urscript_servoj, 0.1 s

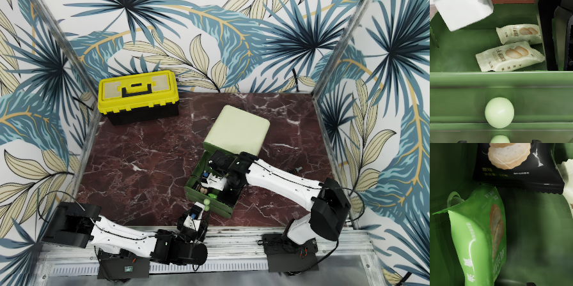R joints 52 87 67 -67 -13 -10, 139 -67 119, -16 18 -97, 87 -44 -22, 33. L joints -100 78 27 0 -65 -46, 103 22 113, 83 -43 -36, -46 -89 -1, 43. Camera -111 -10 962, 50 -2 -86, -3 -100 1
servoj([0.9146, 1.5239, 1.1731, -1.1643, -0.2205, -0.1694]) # right
rq_move(159) # right
servoj([-1.7424, 1.3598, 0.4784, 0.0068, -1.1280, -0.8104]) # left
rq_move(130) # left

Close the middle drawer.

servoj([0.9324, 1.5085, 1.1541, -1.0992, -0.1478, -0.1757]) # right
rq_move(131) # left
